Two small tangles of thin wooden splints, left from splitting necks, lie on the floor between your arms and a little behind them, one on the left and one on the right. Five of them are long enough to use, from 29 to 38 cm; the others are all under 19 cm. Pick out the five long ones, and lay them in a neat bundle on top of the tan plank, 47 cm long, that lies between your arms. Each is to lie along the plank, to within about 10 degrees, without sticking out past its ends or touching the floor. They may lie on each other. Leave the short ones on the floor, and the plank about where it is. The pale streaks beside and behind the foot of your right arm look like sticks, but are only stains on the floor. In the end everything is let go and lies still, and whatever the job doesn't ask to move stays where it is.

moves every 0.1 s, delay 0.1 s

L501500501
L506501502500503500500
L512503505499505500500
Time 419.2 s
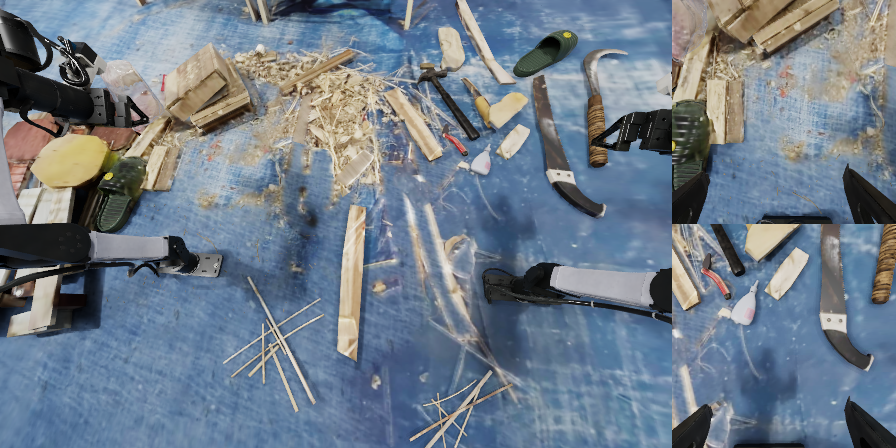C571 R639608331502589545599502490092 L373604354503587549600501493092

L522505508498509500500
L530508511497513501500
L537508512497515501500
L544508512498518502500
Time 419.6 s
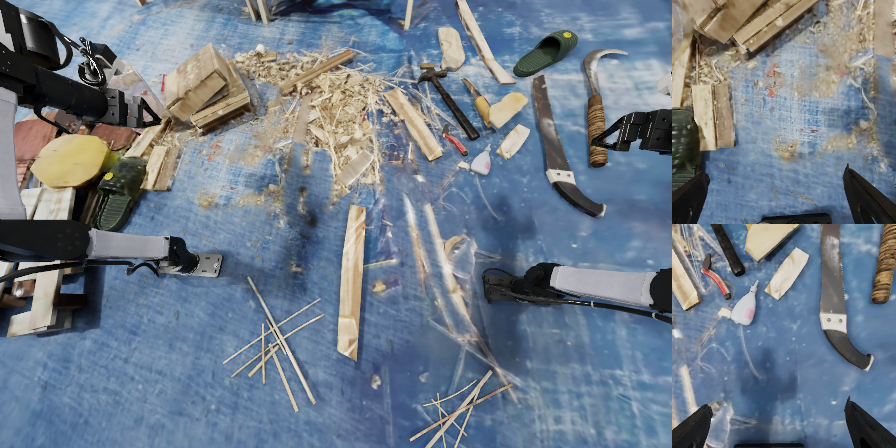C571 R639608331502589545599502490092 L380607356508589545599500483092

L551508511499521502500
L558508508499523502500
L565510504498525503500
L571512499498527503500
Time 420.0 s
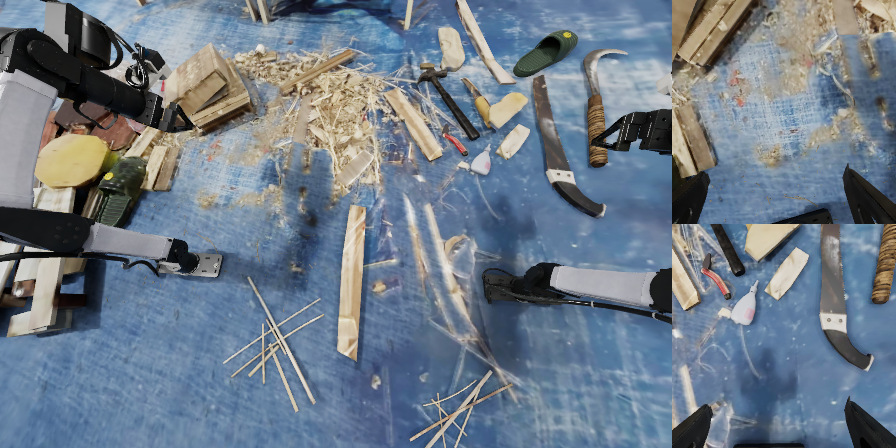C571 R639608331502589545599502490092 L399612358517591537591499459092

L577512493499528503500
L580512485500530504500
L583513476500531504500
L583516467500532504500
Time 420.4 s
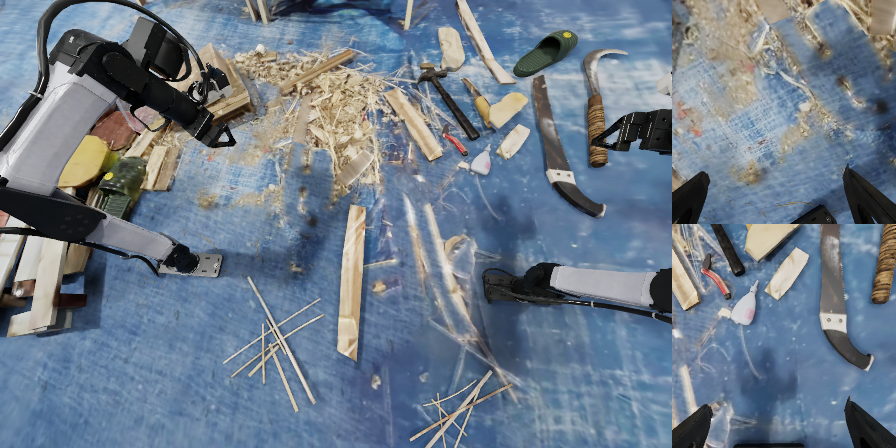C571 R639608331502589545599502490092 L426619353524594523572499431092

L583518457500533505500
L581520446500534505500
L578521437501534505500
L571522427501534505500
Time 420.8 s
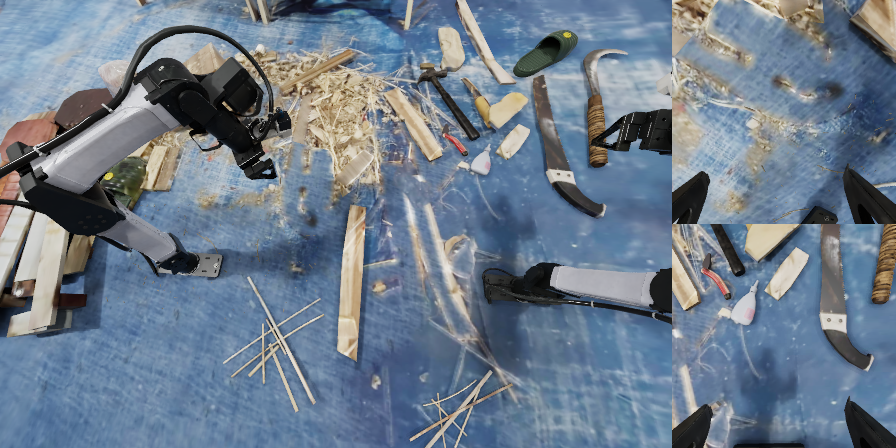C571 R639608331502589545599502490092 L453628335524597509540498408092

L564522419502534504500
L556523412502534504500
L546524407502534504500
L537525404503533504500
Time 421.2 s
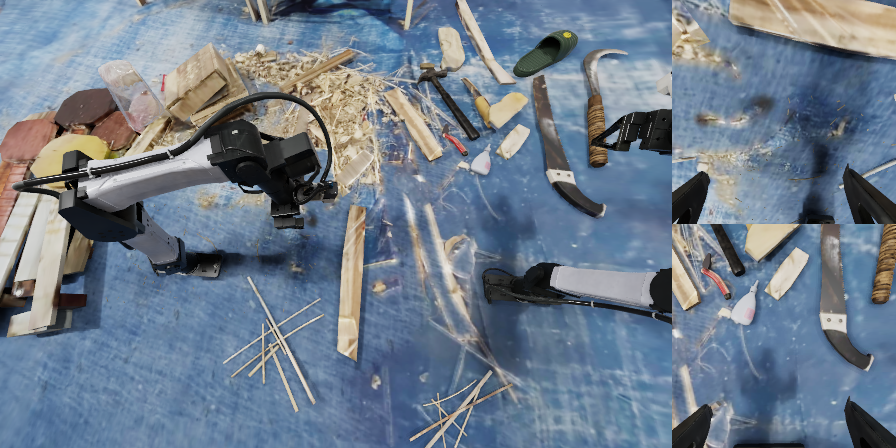C571 R639608331502589545599502490092 L473639304518598498500498400092

L526526402503532504500
L517525402503532503500
L508524405503530502500
L500524409504529502500
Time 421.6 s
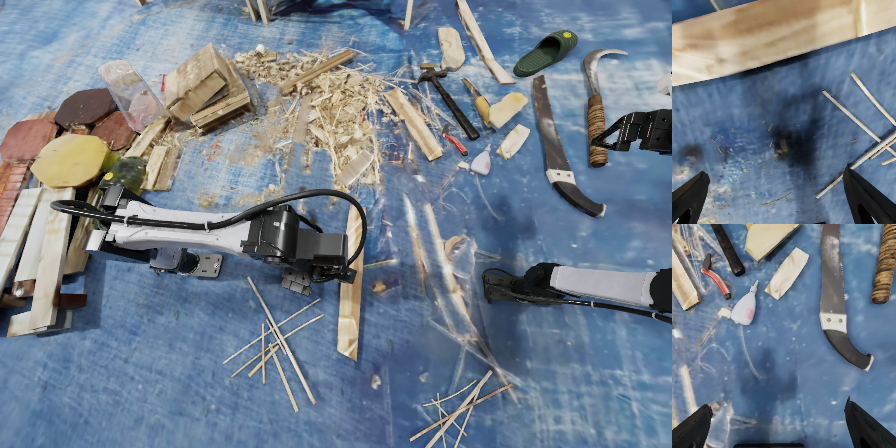C571 R639608331502589545599502490092 L479649269508599494463497407092

L493523414504527502500
L488522420503526501500
L484520427503523500500
L482517436503521500500
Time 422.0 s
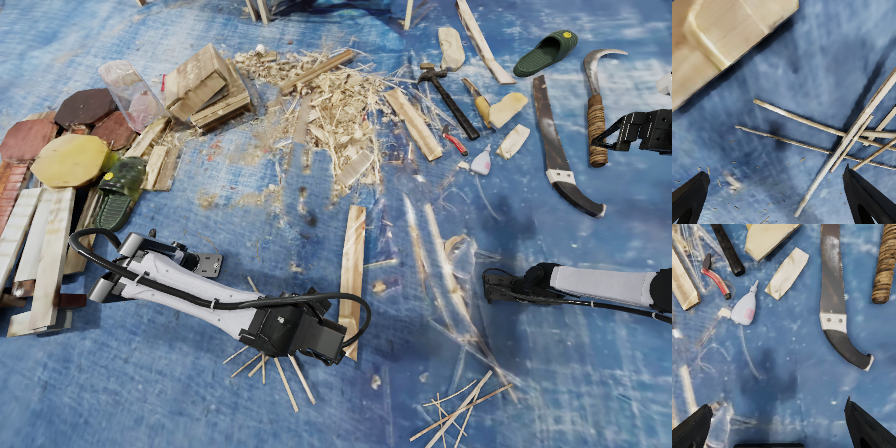C571 R639608331502589545599502490092 L474659239501600495436497424092

L482515444503519499500
L484513453502516499500
L487510462502513499500
L492507472501510498500
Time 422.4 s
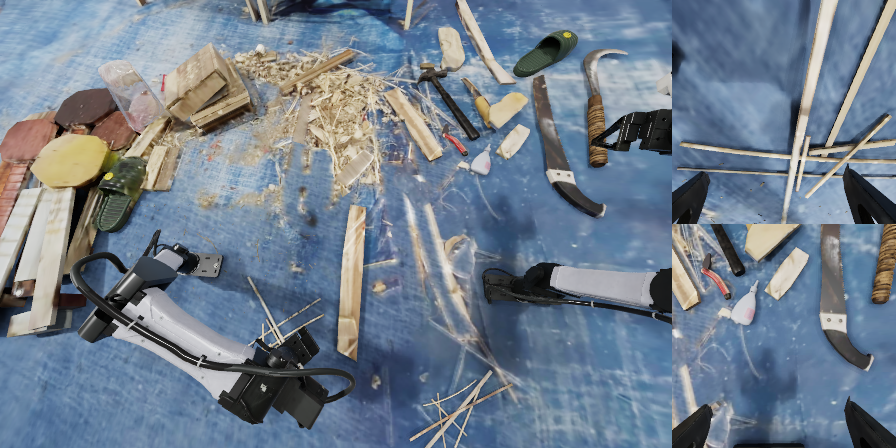C571 R639608331502589545599502490092 L465665221497600498421496439092

L497504481501506498500
L502501489500504497500
L505500494500502497500
L506500496
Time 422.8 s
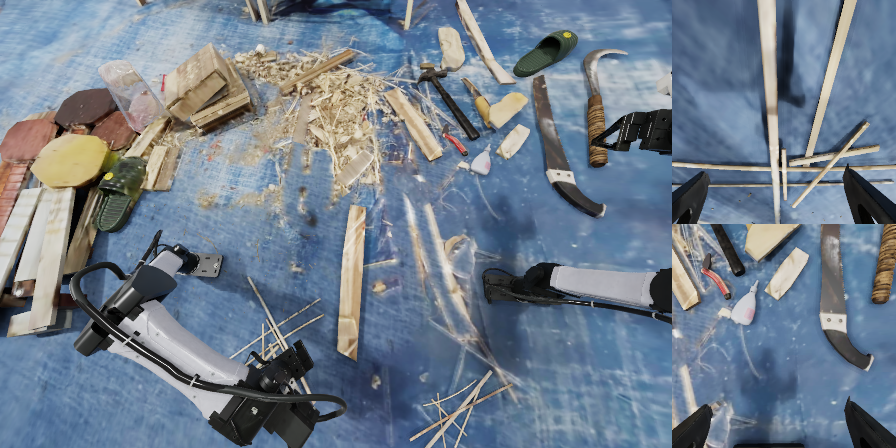C571 R639608331502589545599502490092 L462666216497600499418496443092

L505500496
L504500496
L504500496
L503500497
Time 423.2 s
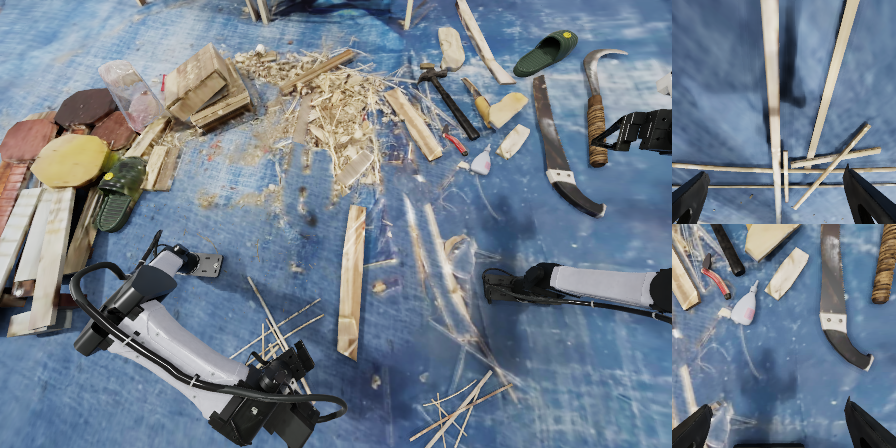C571 R639608331502589545599502490092 L463666216498600499417497444092

L503499497
L502499498
L501499498
hold
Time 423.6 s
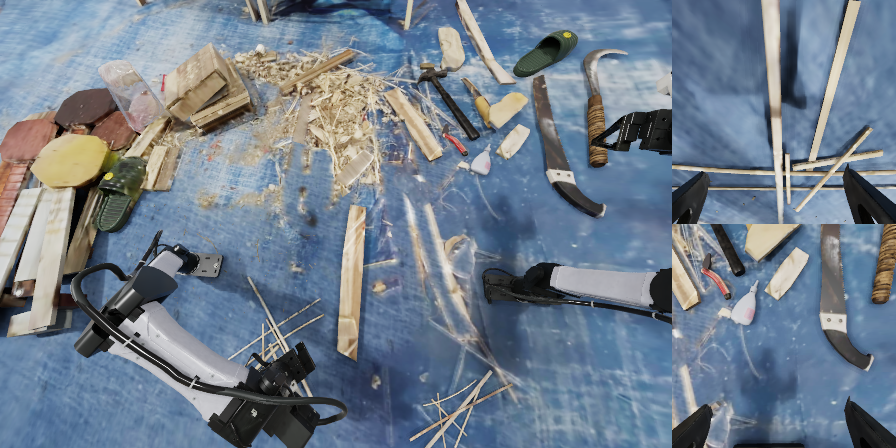C571 R639608331502589545599502490092 L463666215499600499417498444092

hold
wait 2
L500506501500499500463
L500512502500498500463
L498519504501497501460
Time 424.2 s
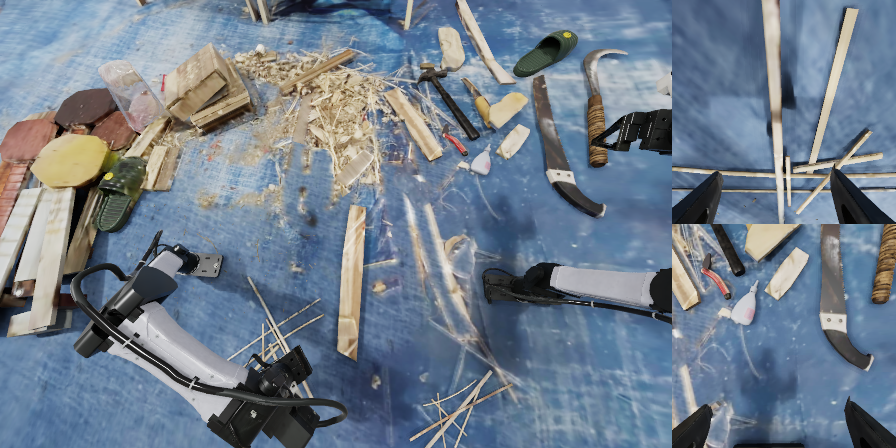C571 R639608331502589545599502490092 L464666214501600498417499445065

L493525508502497504469
L492521508503496504481
L493519508503497504493
L494517507502497503500
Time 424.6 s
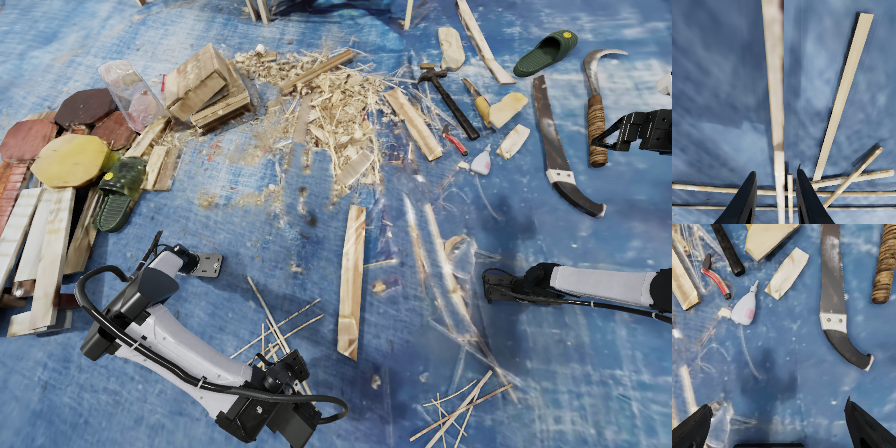C571 R639608331502589545599502490092 L465671214501600497417499444025

L494517507502497503500
L493517508502497503500
L493517508502497503500
L493517508502497503500
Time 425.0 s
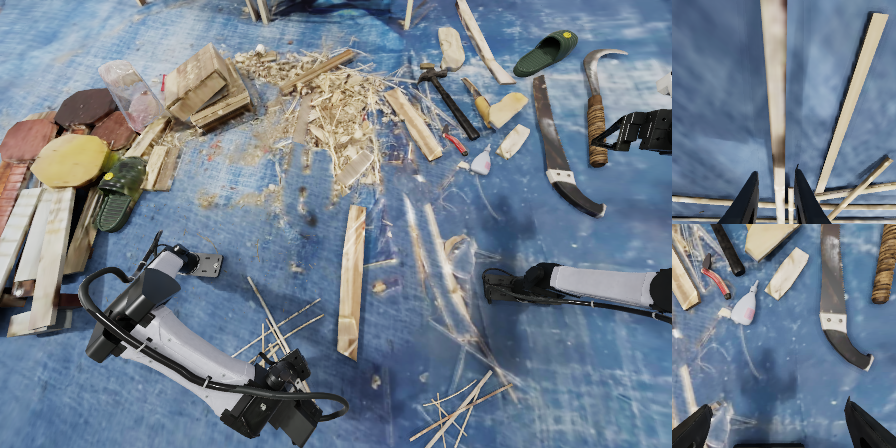C571 R639608331502589545599502490092 L465674213502600497417500444023

L493516508502498503500
L493513508502498503500
L492510508502498504500
L493508508502498503500
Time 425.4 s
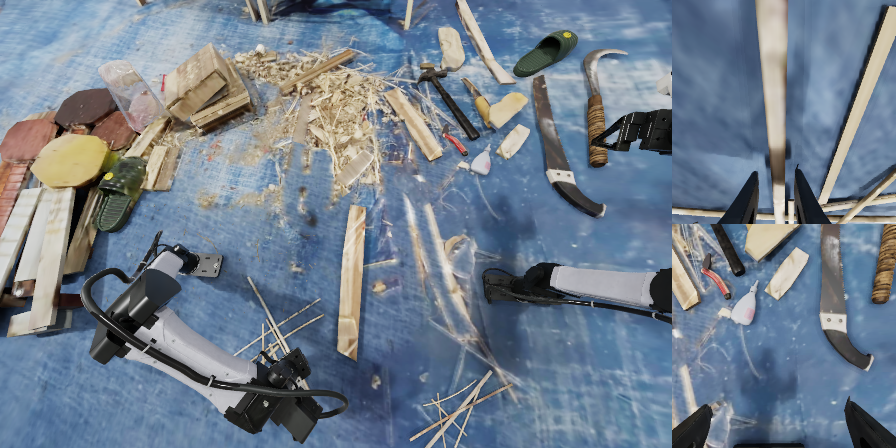C571 R639608331502589545599502490092 L465677214502600497417500444023

L493508507502498503500
L493508507502498503500
L494507507502498503500
L495506506502498503500
L497503504
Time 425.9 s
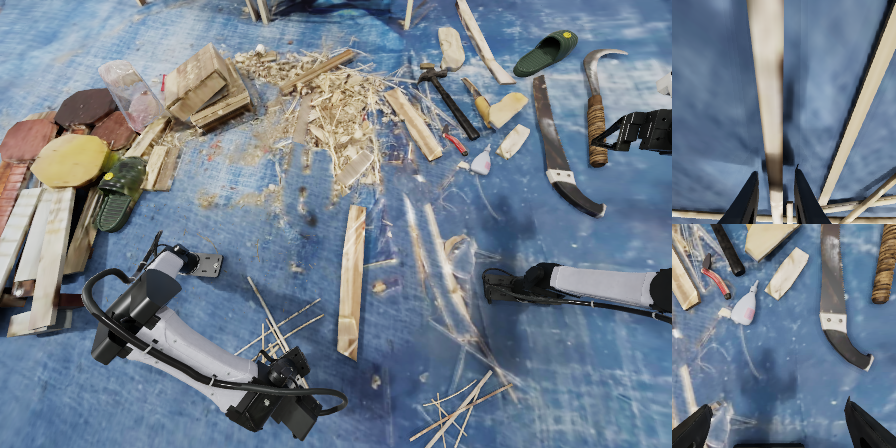C571 R639608331502589545599502490092 L464678214500600498418499443023

L498502504
L499501502
hold
hold
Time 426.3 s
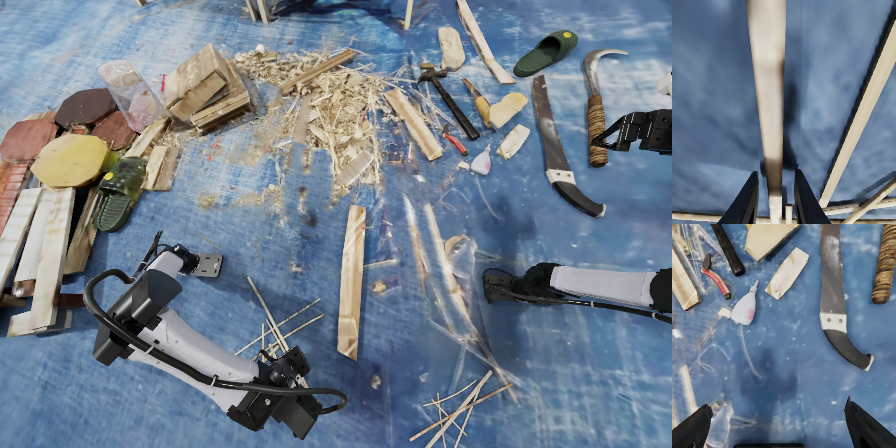C571 R639608331502589545599502490092 L464678215499600499418499443023

hold
hold
hold
L500499500499500499478
L500499500499500499478
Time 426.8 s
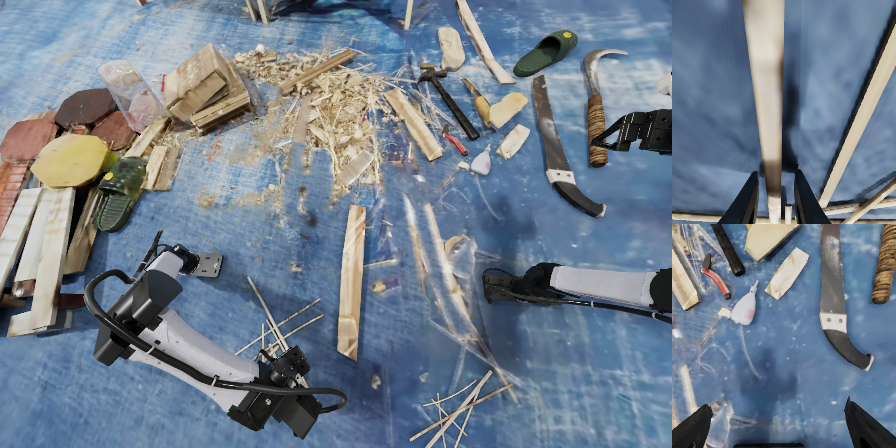C571 R639608331502589545599502490092 L463679215499600499418499443016

L499499501500500500492
L501497499499500499492
L502497499499500499492
L506487496498500497492
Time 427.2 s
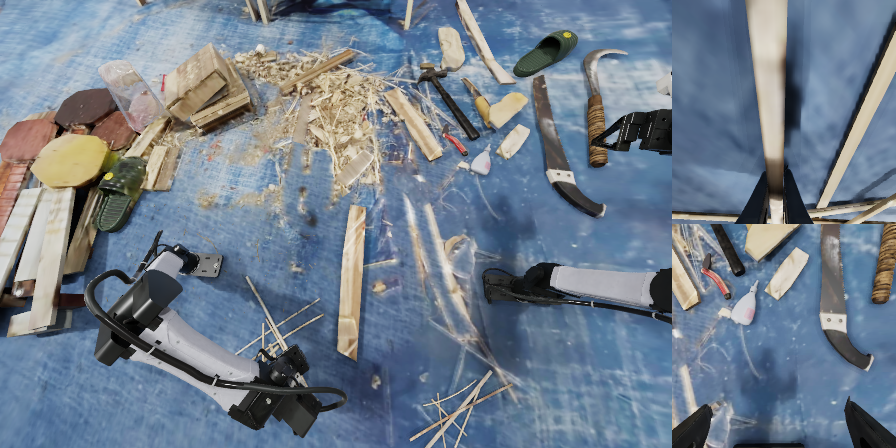C571 R639608331502589545599502490092 L463679215498600500418498443009

L511476492496500495492
L512464492496500495492
L513453492496500494492
L510453500497502496492
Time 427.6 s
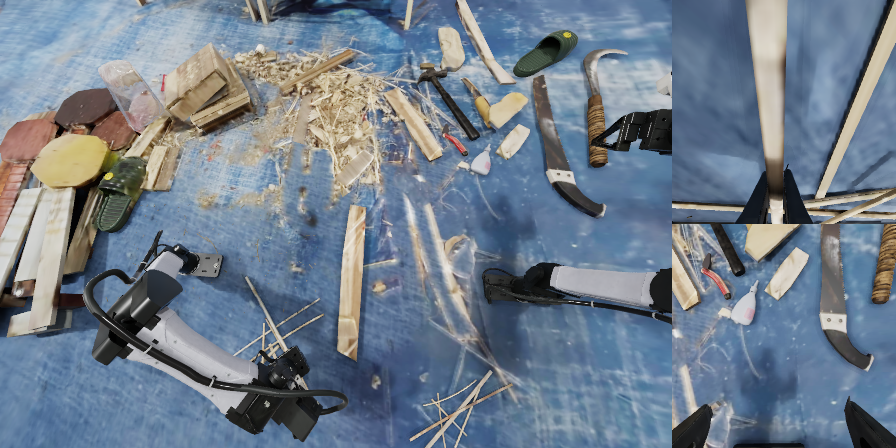C571 R639608331502589545599502490092 L463676215498600500418498443009

L507454507499503498492
L507463506498503498492
L511472500496503495492
L509479497496503495492
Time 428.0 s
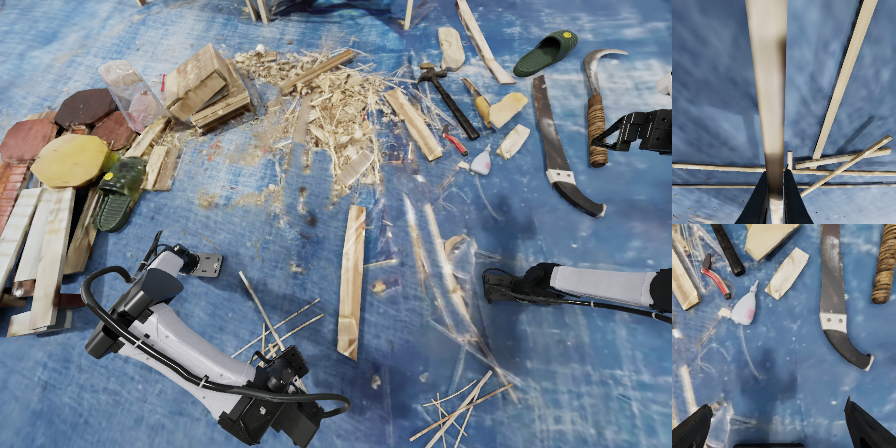C571 R639608331502589545599502490092 L463668217495600502418497443009

L507480497497502495492
L507480497496502495492
L507481496496501495492
L506483497497501496492
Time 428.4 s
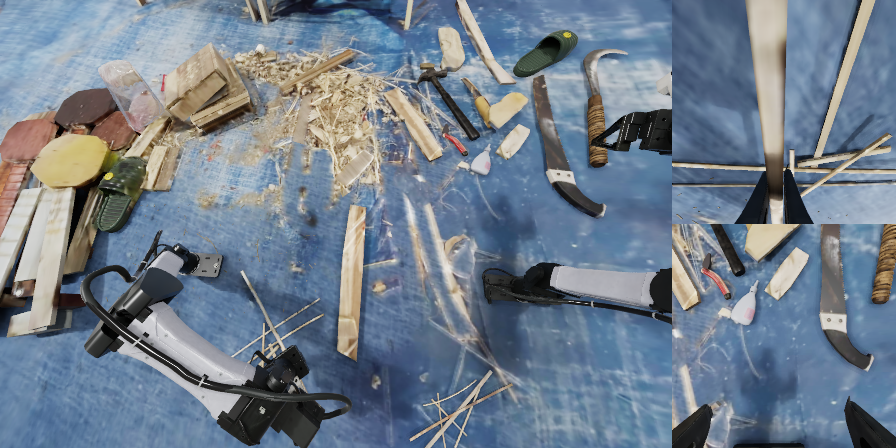C571 R639608331502589545599502490092 L464667217496600501417498444009

L505487498498501497492
L502495500
hold
L499502501
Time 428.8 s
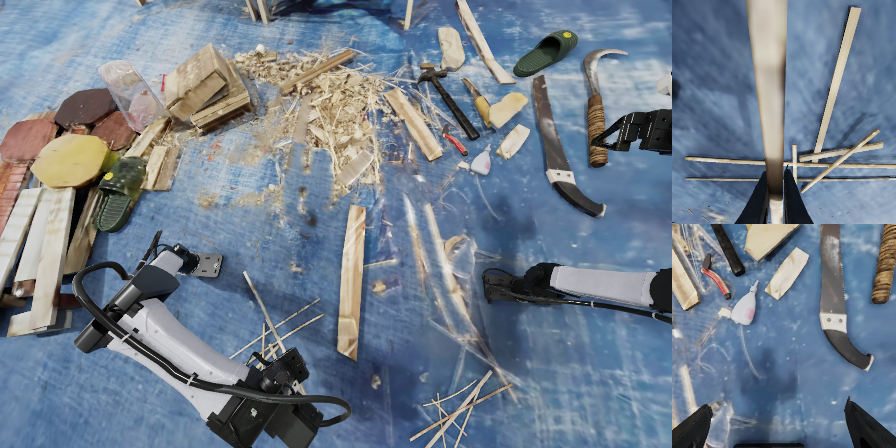C571 R639608331502589545599502490092 L465663216500600499416499445009

L499502501
L499502501
L499502501
hold
L499501501
L499502501
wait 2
L508502509502504500492
L517502518503509499492
L527502524503513498492
L533502526504516496492
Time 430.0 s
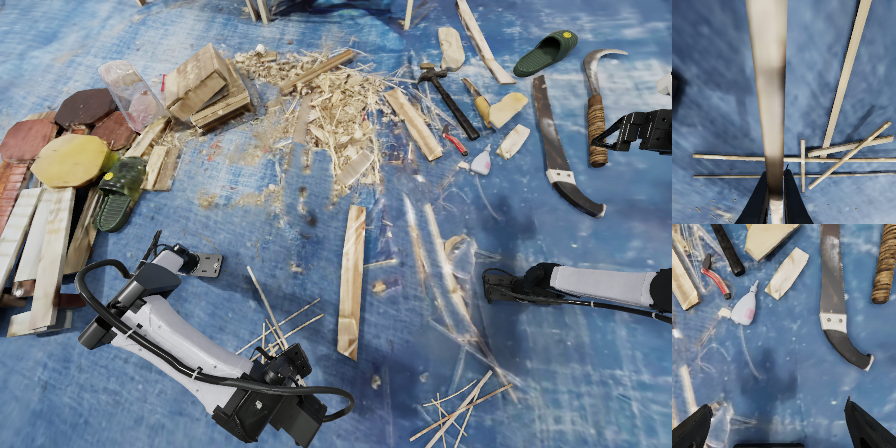C571 R639608331502589545599502490092 L468662220500600499414499448009

L534506526505518497492
L532511526507520498492
L532515527507520499492
L532515527507520499492
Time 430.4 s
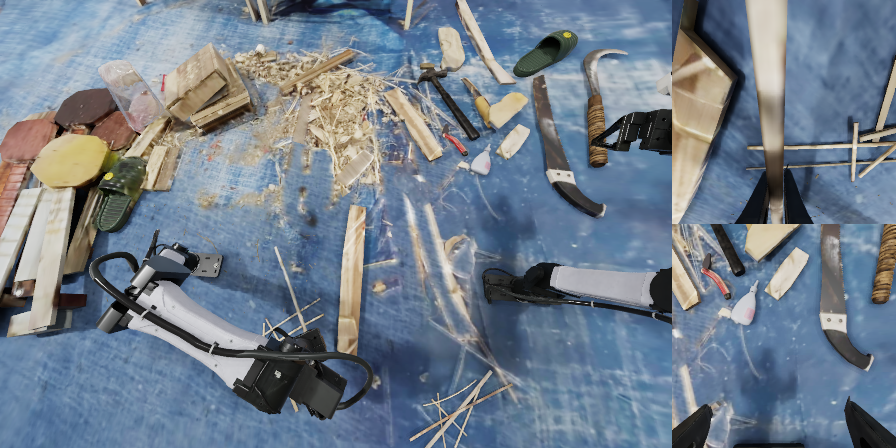C571 R639608331502589545599502490092 L479660230506600501407506463009

L532513527506520498492
L532513527506521498492
L532513527506521498492
L534514526506521497492
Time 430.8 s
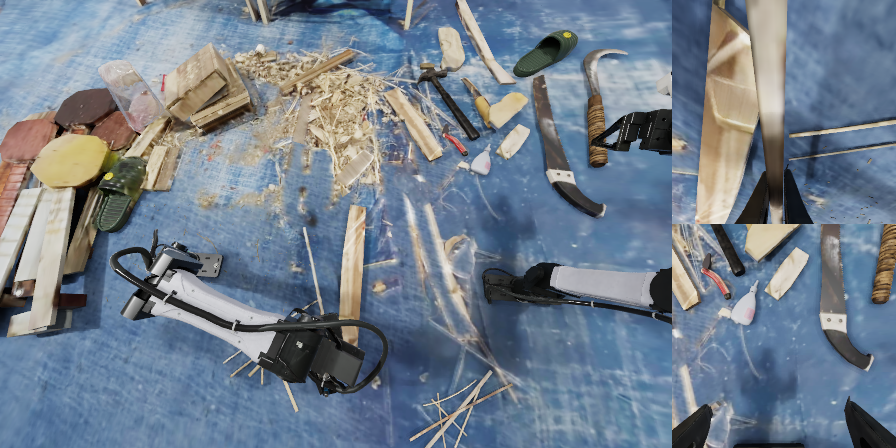C571 R639608331502589545599502490092 L487660239509600504403510478009

L534515525506521497492
L533515525505520498492
L524514516504515499492
L520519513504513500492
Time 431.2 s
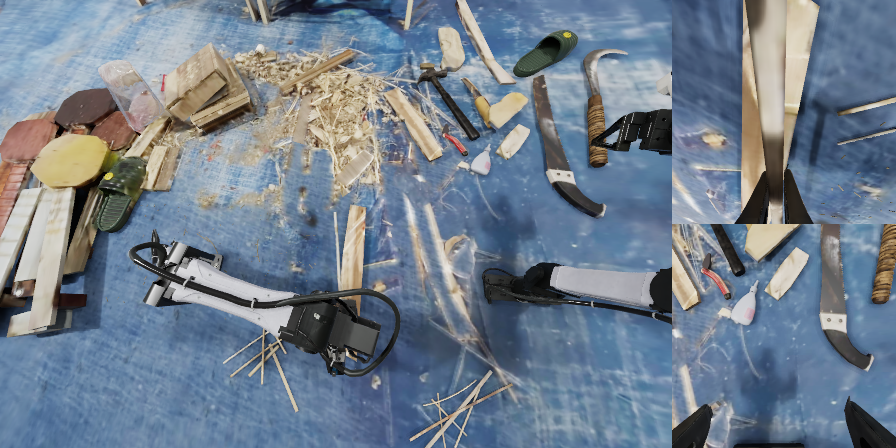C571 R639608331502589545599502490092 L497660248515599505401515496009

L519522509503512501492
L516522506503510501492
L511526506502506503492
L508526503502504503492
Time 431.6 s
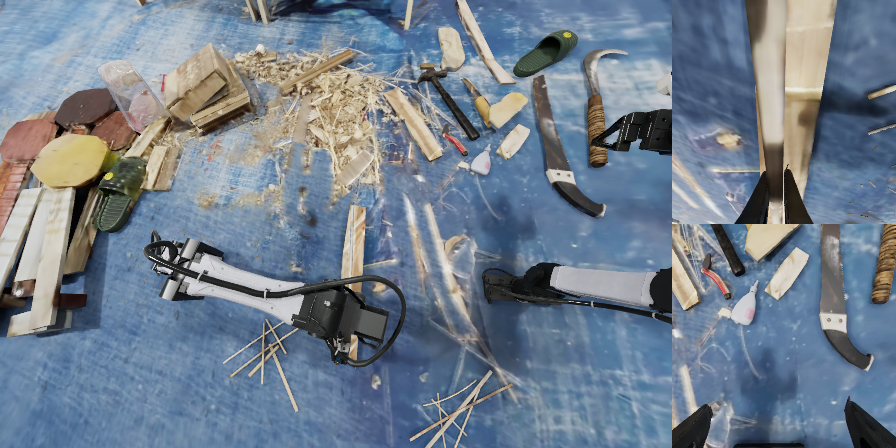C571 R639608331502589545599502490092 L501662252516599506401516506009

L508527500501503503492
L507525499501502503492
L506524499501501503492
L505523499
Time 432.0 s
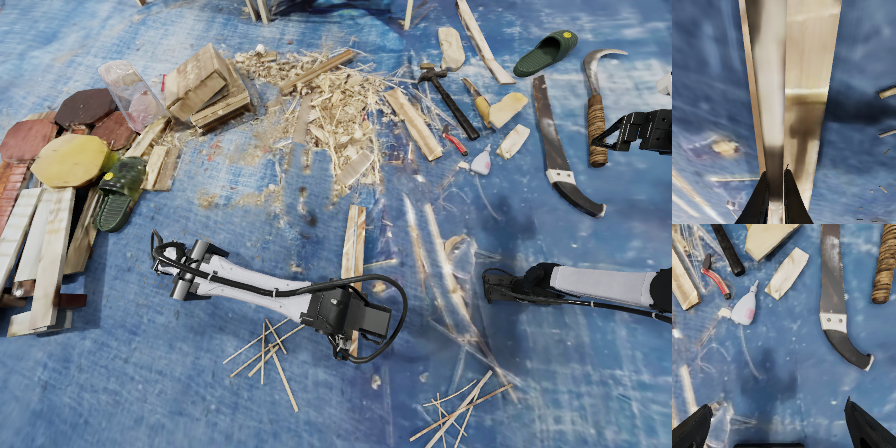C571 R639608331502589545599502490092 L502666252514599506401514509009

L504523499501500503492
L503524499501500503492
L502526500501500504492
L502522500500500503492
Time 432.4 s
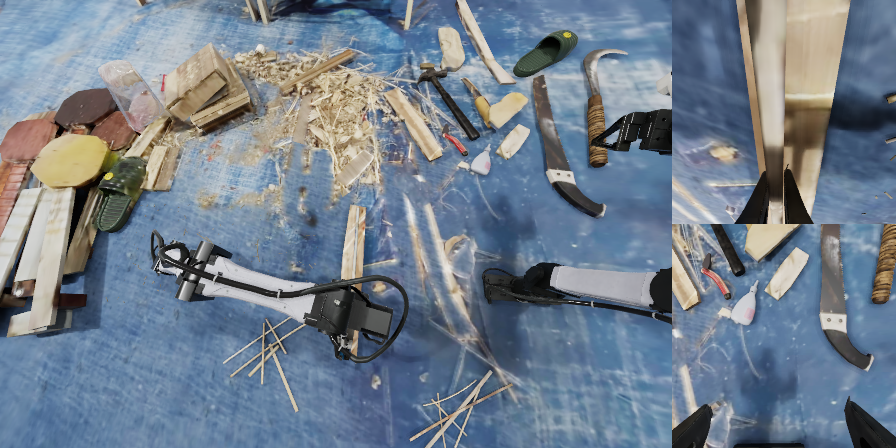C571 R639608331502589545599502490092 L502668252514599506401513510009

L502520499
L502519499
L501519499501500503492
L500519499501500503492
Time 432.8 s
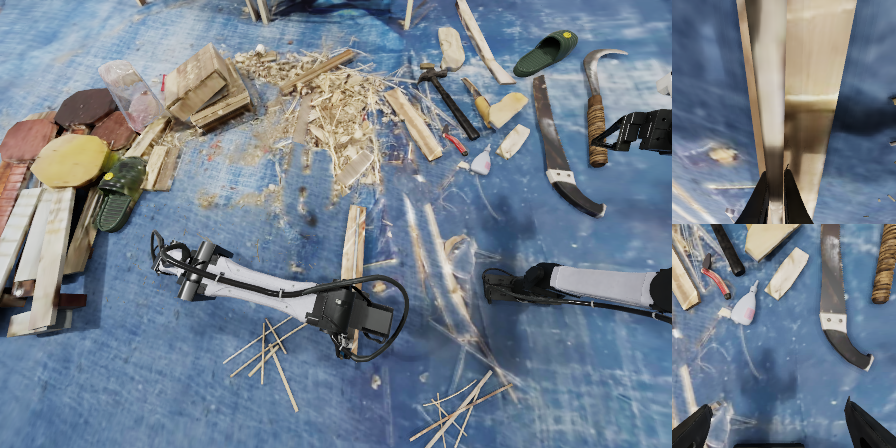C571 R639608331502589545599502490092 L503669253514599506401513510009

L501519499501500503492
L501515499
L501508499
L502500499
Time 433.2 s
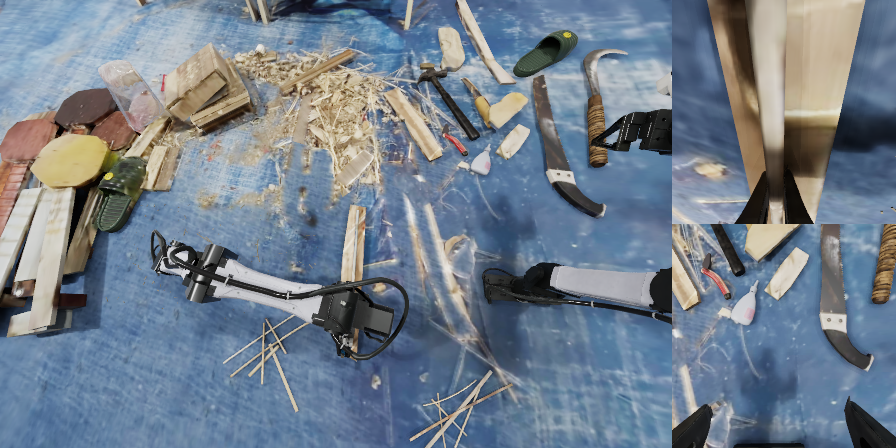C571 R639608331502589545599502490092 L502674253510599507401510510009

L503497499
L502497499
hold
hold
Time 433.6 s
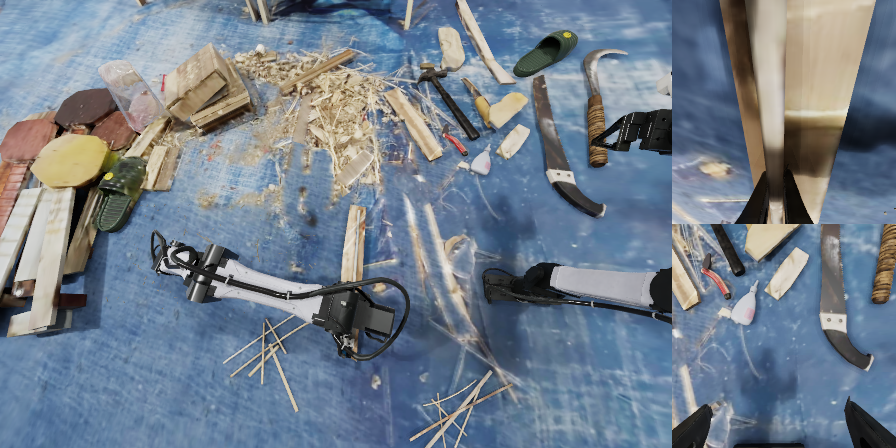C571 R639608331502589545599502490092 L503673253512599507401511510009

hold
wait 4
L499501500500500501514
L499501500500500501513
L504488498499501497510
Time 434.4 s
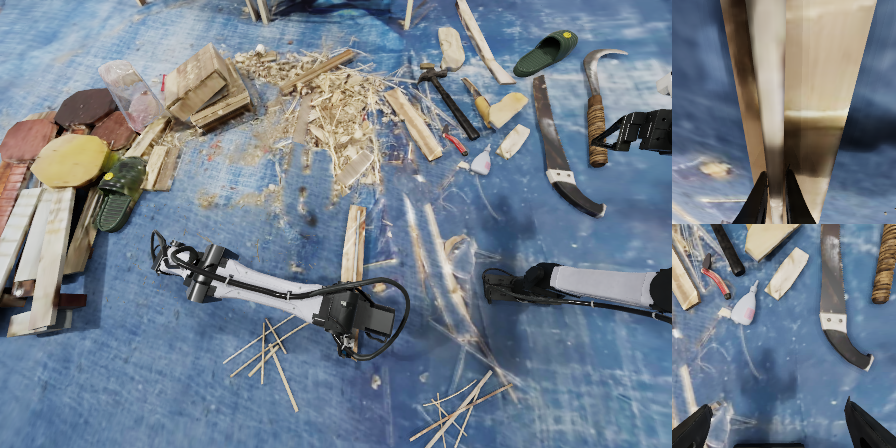C571 R639608331502589545599502490092 L503673252512599507401511510016

L509475498499501493500
L507464498498501491500
L504455498498502491500
L493456496498504492500
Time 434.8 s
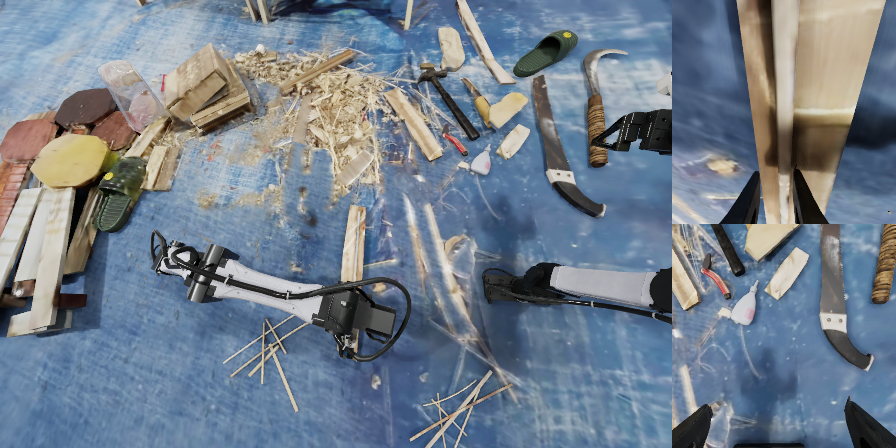C571 R639608331502589545599502490092 L504672252514599506401513510021

L485458494498505493500
L473472493499508498500
L466487489499510502500
L460494483499513503500
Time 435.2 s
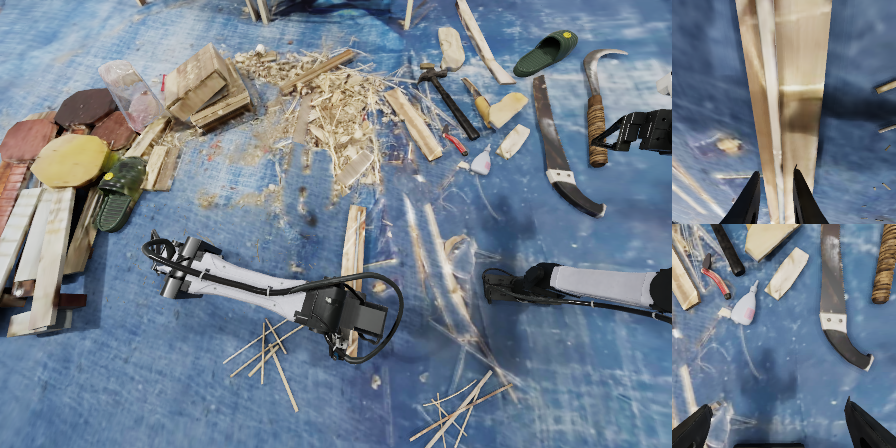C571 R639608331502589545599502490092 L500665252516598506402516514021

L458493480498515503500
L458486478497516502500
L459482477496516501500
L459483478496516500500
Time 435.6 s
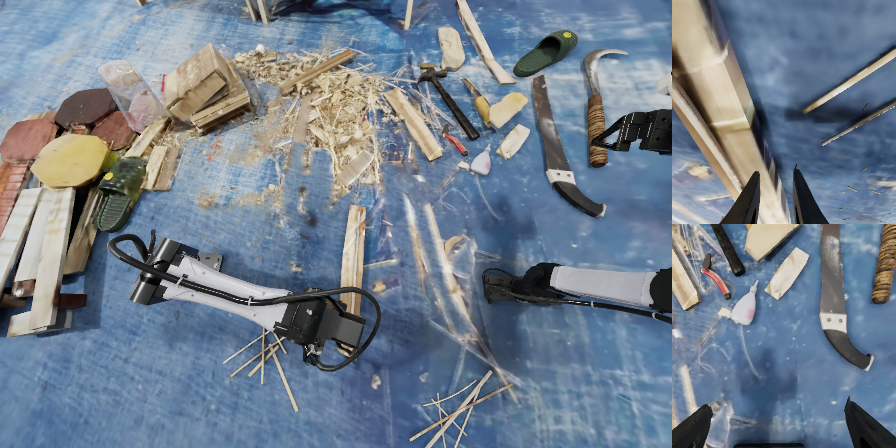C571 R639608331502589545599502490092 L487667248510599505404508527021

L458486478496516501500
L457487479496516502500
L457488479496516502500
L457489479496516502505
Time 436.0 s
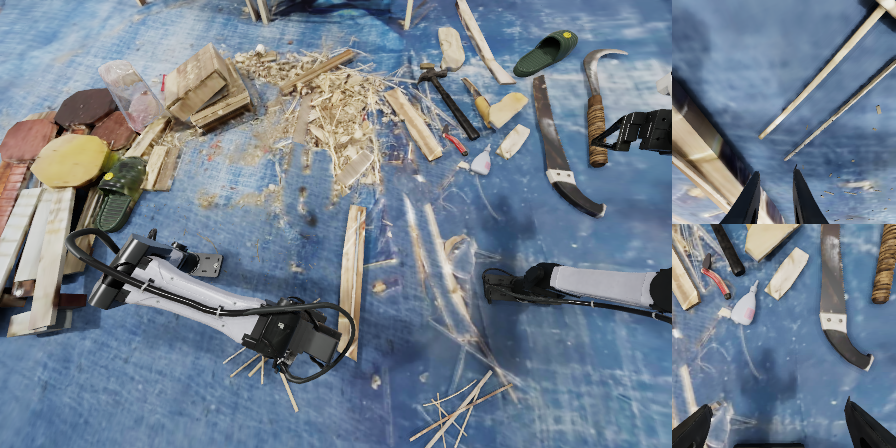C571 R639608331502589545599502490092 L474666243507600503409505542021

L457489479496516502505
L457490479496516502500
L457491480496516502500
L456491480497516502500
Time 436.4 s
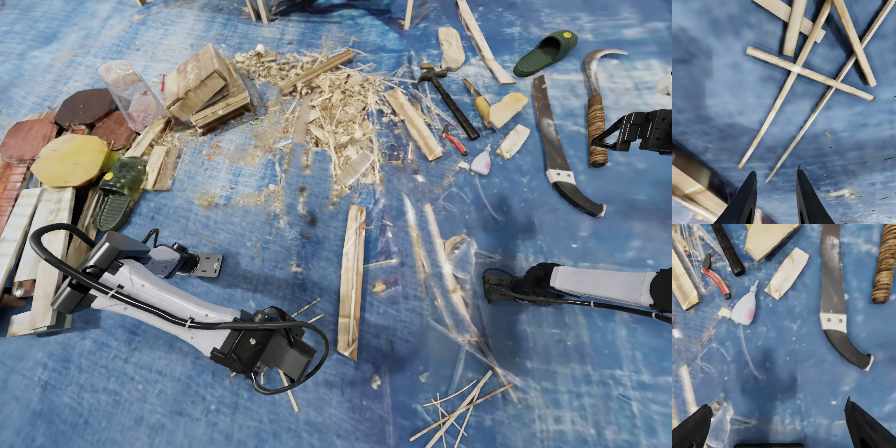C571 R639608331502589545599502490092 L461666237503600502417501556025

L456492480497516503500
L456493481497515503500
L456494483497515503500
L467494488497510502500
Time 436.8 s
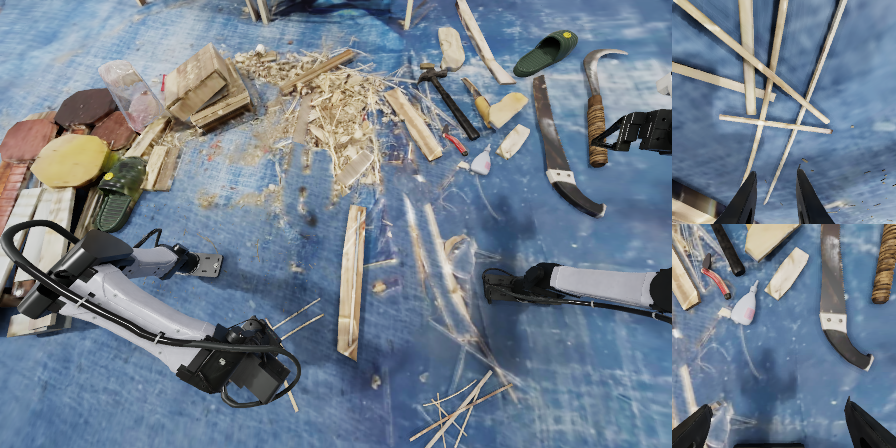C571 R639608331502589545599502490092 L448666231500600502428498569025

L471496490497509501500
L472498492498508501500
L471499491498509501500
L478498492497507500500
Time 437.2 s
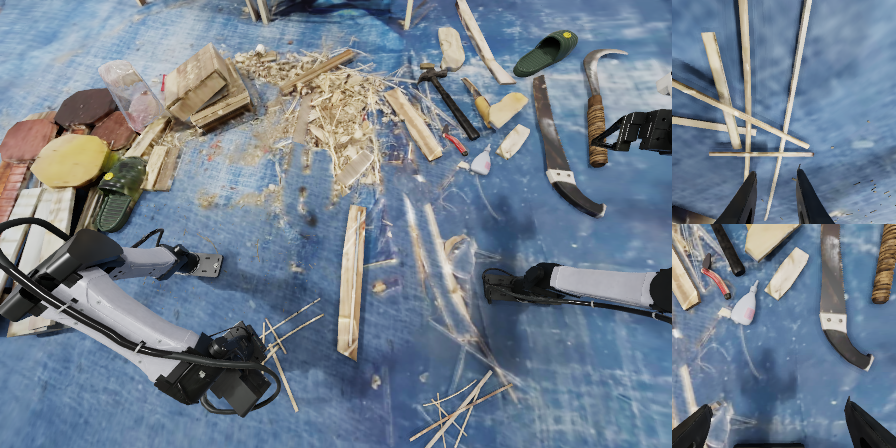C571 R639608331502589545599502490092 L439667228497600504436495576025

L482498494496506500500
L483498495496505500500
L483498495497505500500
L484498495497504500500
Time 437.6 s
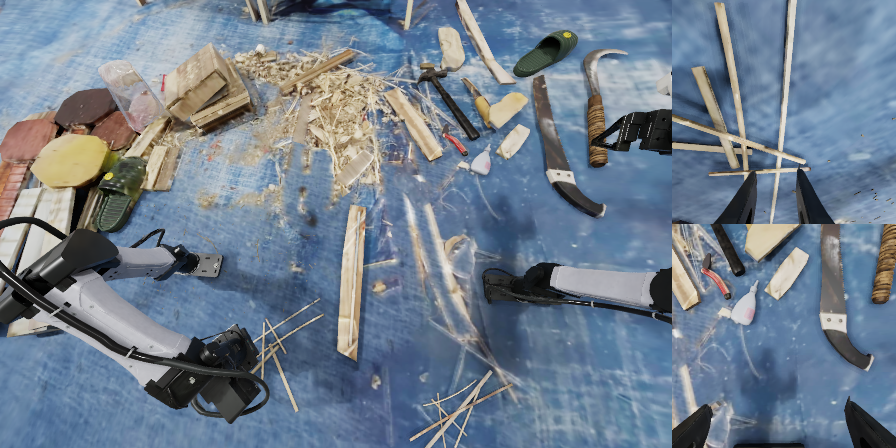C571 R639608331502589545599502490092 L435668227497600503439496579025

L485497495497504500500
L485497496497503500500
L485497496496503500500
L488496497496502500500
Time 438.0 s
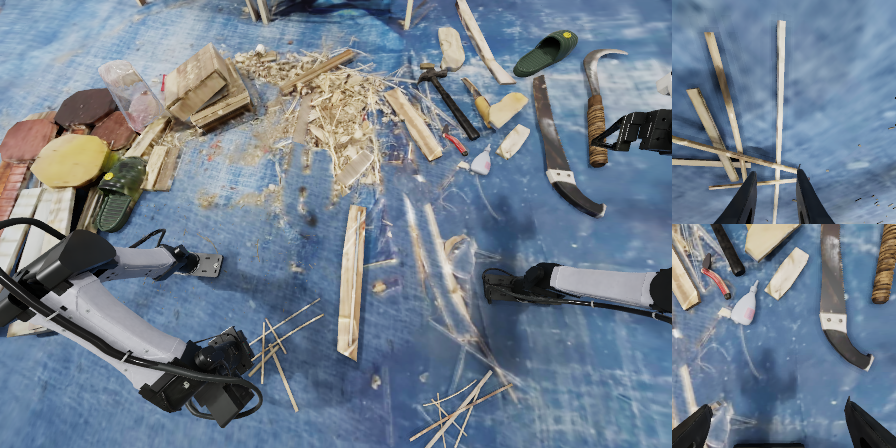C571 R639608331502589545599502490092 L433669226497600504442495581025

L490495498497502500500
L492495498497501500500
L493495498497501500500
L493494499497501500500
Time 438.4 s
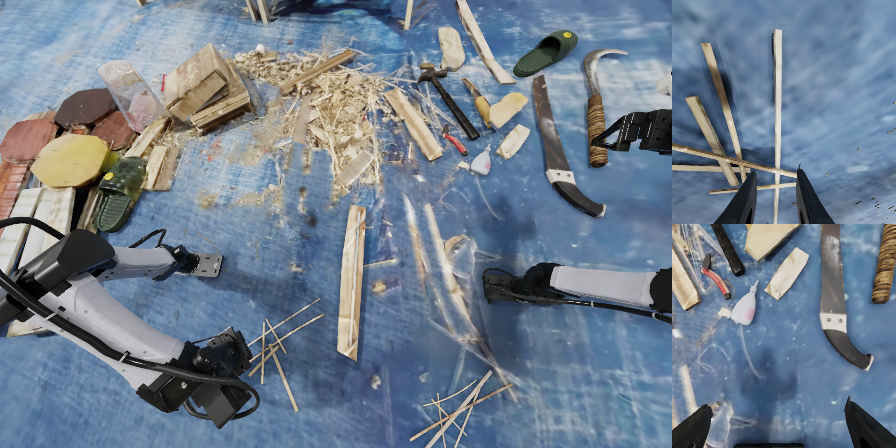C571 R639608331502589545599502490092 L432670226497600504443495582025

L493494499497501500500
L494495498497501500500
L496497498
L497500499
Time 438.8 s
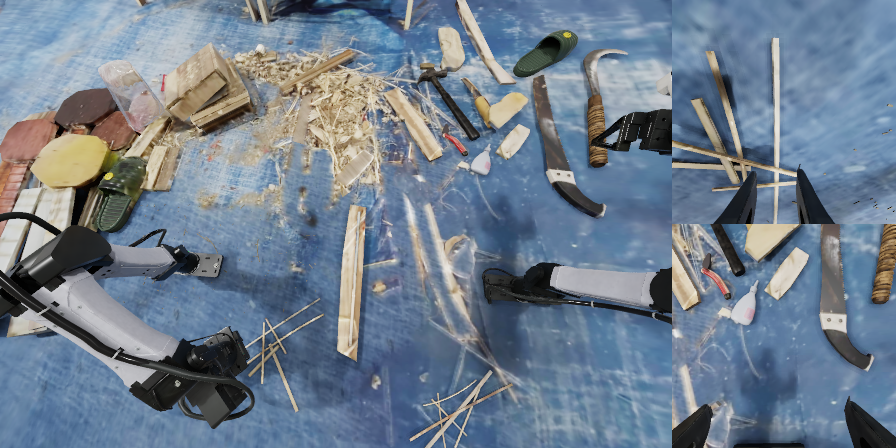C571 R639608331502589545599502490092 L431668225497600501443497582025

hold
hold
hold
hold
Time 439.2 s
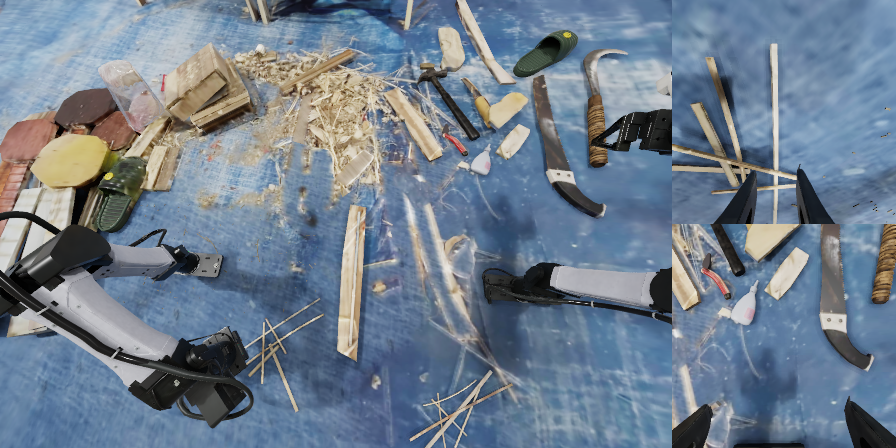C571 R639608331502589545599502490092 L430668225497600501444498582025

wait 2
L502509501
L503517501
L501518502
L500519504
L500520504502500502500
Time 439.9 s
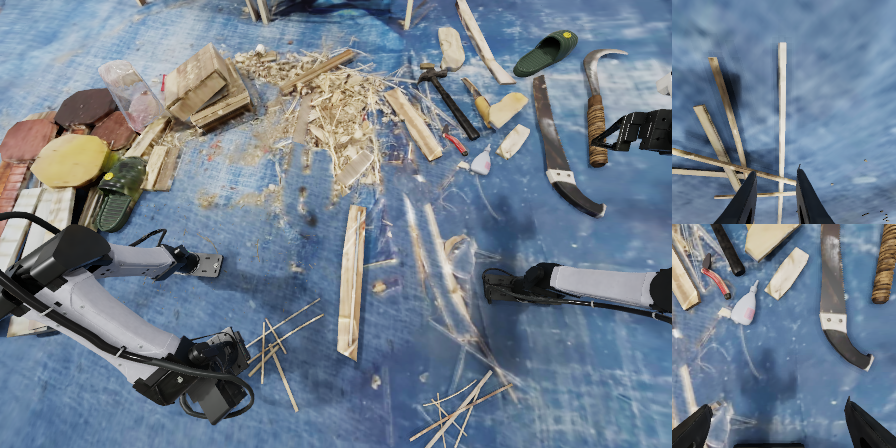C571 R639608331502589545599502490092 L431671224499600498444501583025

L499521504503500503500
L499521505504500503500
L499518505504500503500
L499517505503500503500
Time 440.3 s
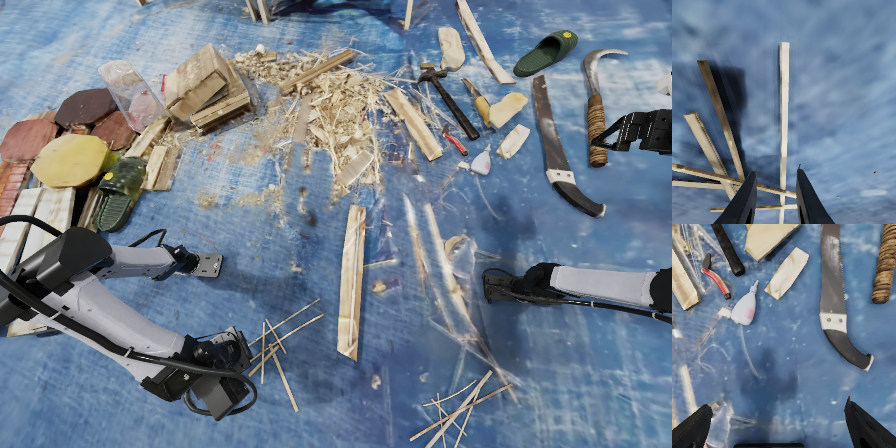C571 R639608331502589545599502490092 L431675224500600498444502583025

L499517505503500503500
L499519505503500503500
L499517505503499503500
L499514506503499503500
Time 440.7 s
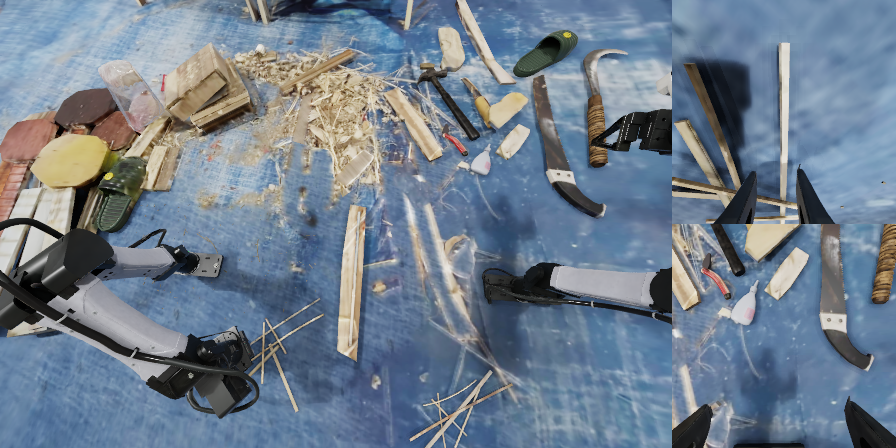C571 R639608331502589545599502490092 L431677224500600498444502583025

L499511505503499503500
L499510505503499503500
L499510505503499503500
L499510505503499503500
